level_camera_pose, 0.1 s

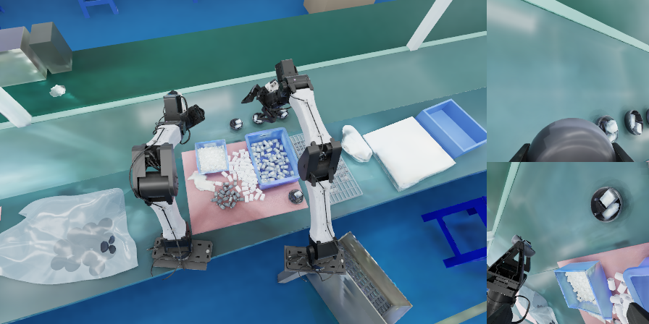R 52 751 637, -67 71 20, 66 70 -27, 89. L -168 823 664, 28 61 74, 82 -56 15, 60. Camera 940, 2 88 48, 100 -2 0
R513688409433571520566570473089 L458706416528561574582444515060

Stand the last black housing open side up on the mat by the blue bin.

R503675393415553499547574451091 L468681408545525586564424489048
